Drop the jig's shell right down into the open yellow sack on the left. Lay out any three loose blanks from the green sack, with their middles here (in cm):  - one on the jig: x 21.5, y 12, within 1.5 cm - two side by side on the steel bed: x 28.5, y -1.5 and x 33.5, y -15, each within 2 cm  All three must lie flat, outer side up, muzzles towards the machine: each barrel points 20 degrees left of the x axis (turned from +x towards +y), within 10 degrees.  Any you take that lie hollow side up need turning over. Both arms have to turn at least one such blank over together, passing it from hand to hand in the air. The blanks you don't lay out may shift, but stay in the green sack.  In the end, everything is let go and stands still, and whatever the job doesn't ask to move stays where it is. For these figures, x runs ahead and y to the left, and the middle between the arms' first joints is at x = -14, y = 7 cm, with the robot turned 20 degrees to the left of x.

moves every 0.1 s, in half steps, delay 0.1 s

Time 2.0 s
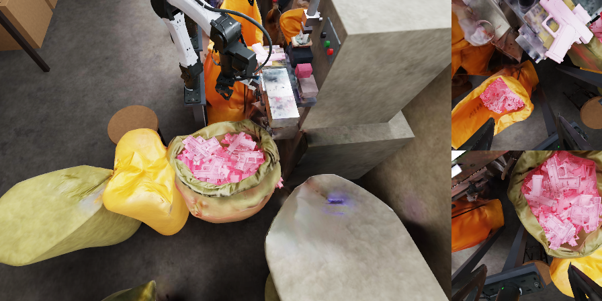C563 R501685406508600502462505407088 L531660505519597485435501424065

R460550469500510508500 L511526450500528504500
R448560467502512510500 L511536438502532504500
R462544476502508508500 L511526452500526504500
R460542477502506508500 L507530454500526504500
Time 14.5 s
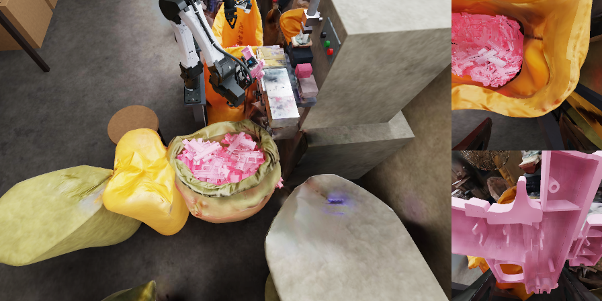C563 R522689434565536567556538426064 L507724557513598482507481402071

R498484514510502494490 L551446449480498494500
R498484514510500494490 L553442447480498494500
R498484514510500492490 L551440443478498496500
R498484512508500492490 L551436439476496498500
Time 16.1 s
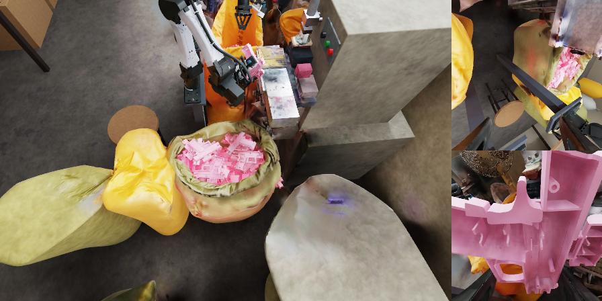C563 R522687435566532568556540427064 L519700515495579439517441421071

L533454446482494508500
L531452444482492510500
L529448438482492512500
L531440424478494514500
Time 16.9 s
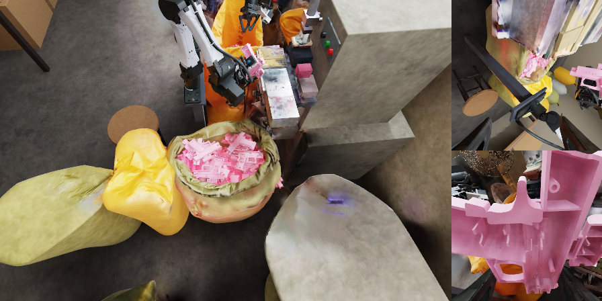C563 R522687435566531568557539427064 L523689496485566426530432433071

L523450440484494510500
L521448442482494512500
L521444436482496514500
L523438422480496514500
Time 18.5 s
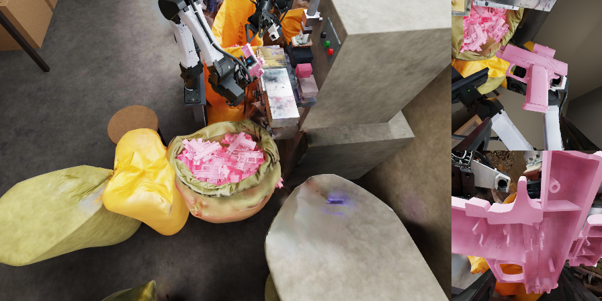C563 R522687435566531568557539427064 L526668457471536411550427454071

L506480472494500502500
L502486474
L500488478
L496490484
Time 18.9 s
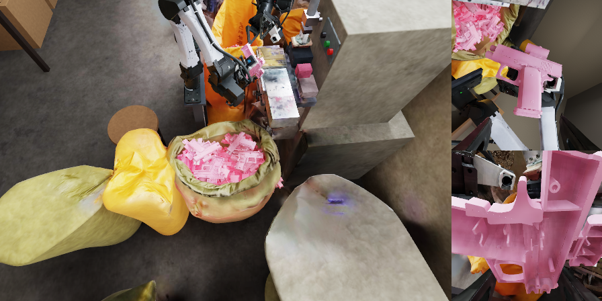C563 R522687435566531568557539427064 L527668452471534411550426455071

L492492486
L492490486
L494486490
L494482494
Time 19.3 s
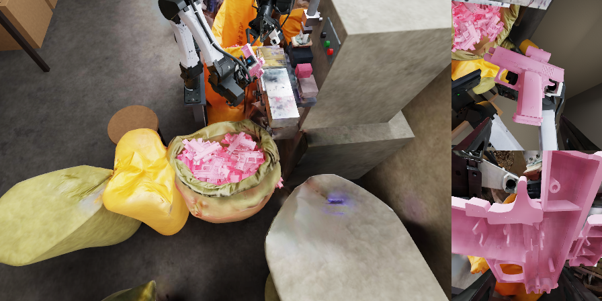C563 R522687435566531568557539427064 L526669451470534411552428455071

L496480496
L496480496
L496480496496500496500
L496480496496500496500
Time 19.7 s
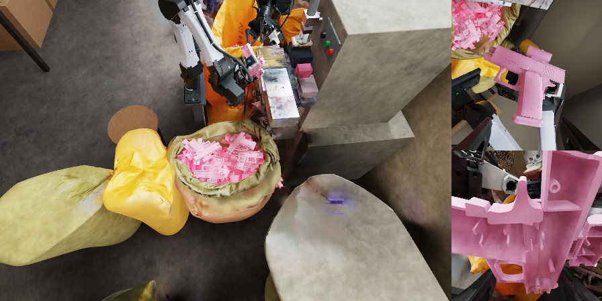C563 R522687435566531568557539427064 L526669451471534411553428455071

L494478498496502496500
L494476498496502494500
L496476496494502494500
L488476484492502490500
L478478472490500488500
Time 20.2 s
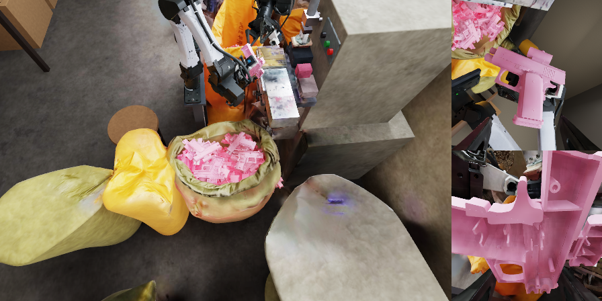C563 R522687435566531568557539427064 L527670450471534410552427456071

L466476462490500490500
L459470459492498496500
L464474462494496500500
L470480466498496506500
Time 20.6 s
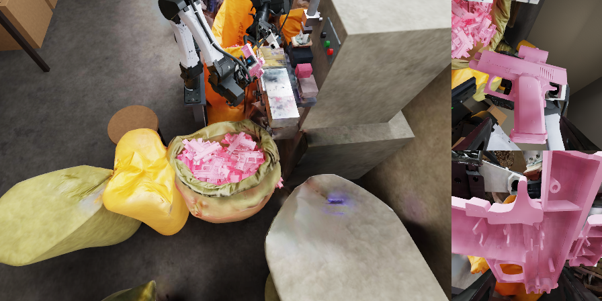C563 R522687435566531568557539427064 L523670444473530409544419460071

L480486474502496508500
L488488480504496506500
L496486490502496500460
L498484496500496496460
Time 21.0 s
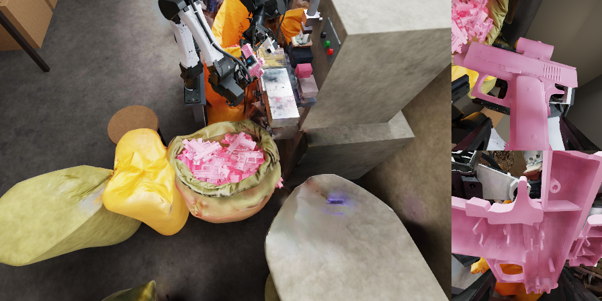C563 R522687435566531568557539427064 L520670439472529408548422461051

L500482498500496494468
L500482498500498496473
L500482498502498496473
L500482498500498496473
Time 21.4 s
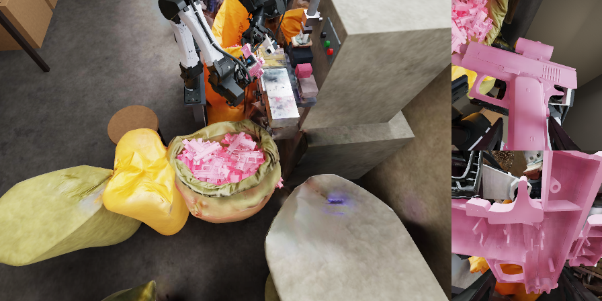C563 R522687435566532568557539427064 L520670439473529408548421461046

L500482498
L500482498
L500482498
L500482498
R500498500502500502527 L500482498
R500498500502500502528 L500482498
R502498500500500500520 L500482498500498494490
L500484500500498494490
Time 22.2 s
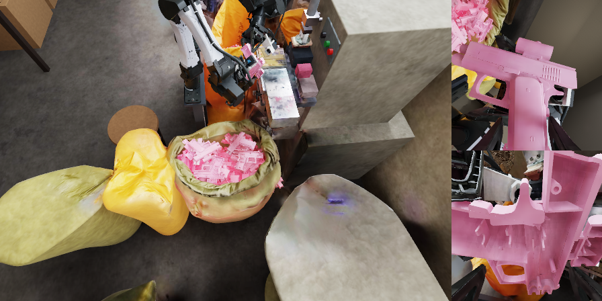C563 R521687436566531569556541428091 L520670439474529408549422461046

L500488500
L502492500
R500504498 L500494500
R500504498 L500494500
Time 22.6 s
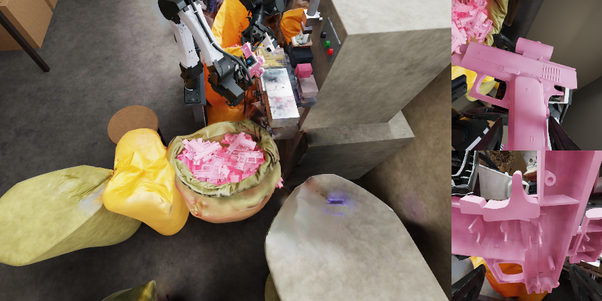C563 R521686436566530569556542428091 L520669439475530408548422461046

R496502494 L504494504
R492502490 L508494508
R484500480494498498500 L520496516
R480500468490498496500 L532494522496502492490
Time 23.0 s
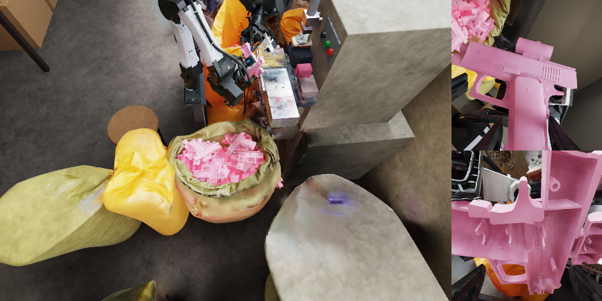C563 R519686436565529570554547430091 L518670440473531409551424459046

R471512446486504502500 L536490516494506474490
R461524431484510510500 L534494508495512458490
R467526446484506510500 L524498502497514460490
R463532448484504516500 L524500504499514458490
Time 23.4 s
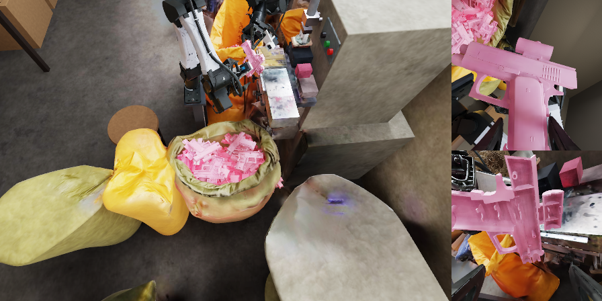C563 R514686428570532564545551426091 L520669442473534410542420457046

R455536441484508522500 L522502506501514456490
R453536439486510526500 L522504506501514456490
R447540441488508528474 L524502510501514454490
R443546439488510532474 L522502512503514454490
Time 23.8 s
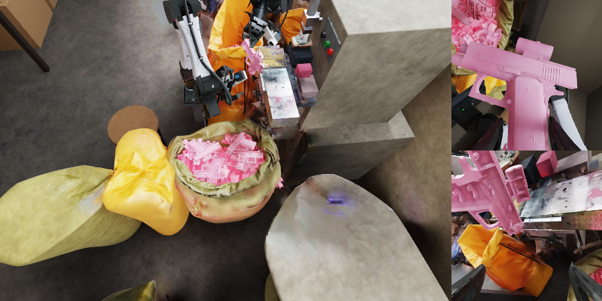C563 R509689420572540556534551421084 L520668443473540412528416453046

R441548439488510532487 L524502514503514454490
R439552441488510532500 L526500518505516454490
R437556439488512534500 L526496520505516454490
R437558441490512534500 L530496522503516452490
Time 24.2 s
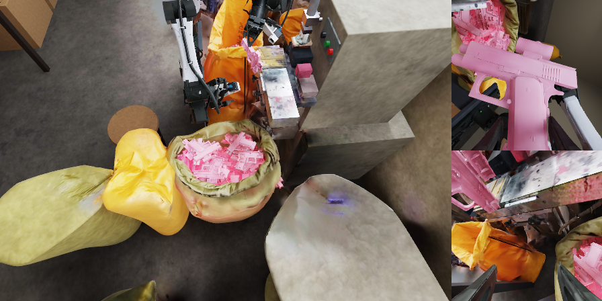C563 R500696409572553545517549415065 L519668446473548417508415448046

R435558443492514536500 L530502526503516454490
R433562447492514536500 L530502530503516454490
R433562449494514536500 L530498530503516454490
R433566455494516536500 L530500532505516452490
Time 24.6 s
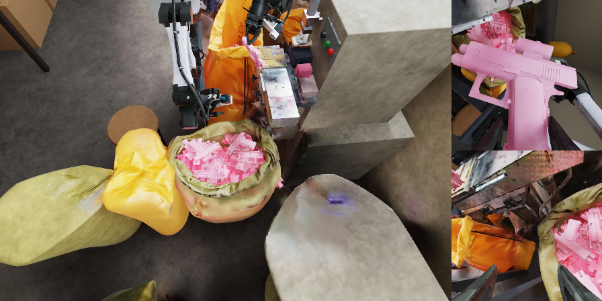C563 R493703401568564535503546411065 L520670449475555420492417445046

R431568459494518536500 L532500534505516452490
R432566467498518534500 L530498534505516452490
R430572483502518534500 L530496538505516452490
R430578491504518536500 L529500540505518452490
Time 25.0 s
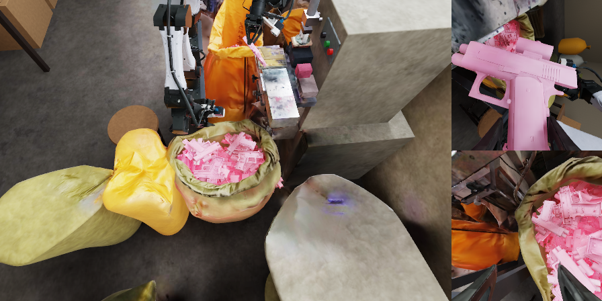C563 R483713392561576521484537408065 L523672454480562424471423443046

R434576497504518534500 L527504542505518456490
R432576501504520536500 L525510544507518456490
R430580505504522536500 L523516546509518456490
R436572509506520534500 L521516542509518460490
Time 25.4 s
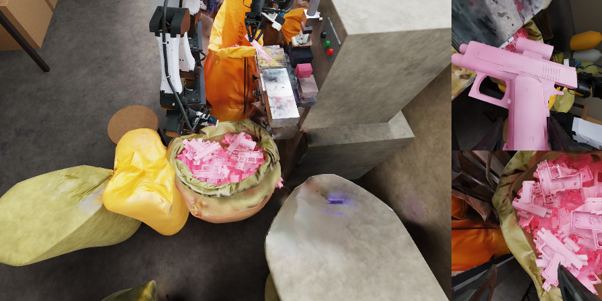C563 R474724388551586509469528409065 L525674460487568428453432444046

R436572515506520534500 L525518544509518458490
R432576517504522538500 L527522546509520454490
R442566521506520532500 L523518542509516460490
R440566531508524534500 L525518542511518458490
